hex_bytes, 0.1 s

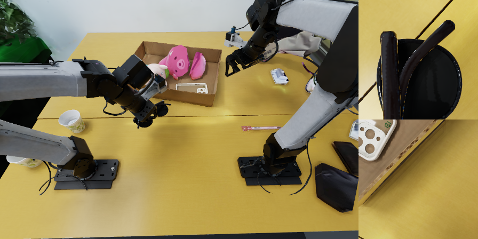R 227 395 541, -19 95 25, 84 3 54, 92. L -101 455 368, 32 89 31, 69 1 -72, 33. Camera 551, 0 80 60, 100 0 0

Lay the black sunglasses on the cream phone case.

7BA8387A77C87F88A30638937FD8057CA808855E42
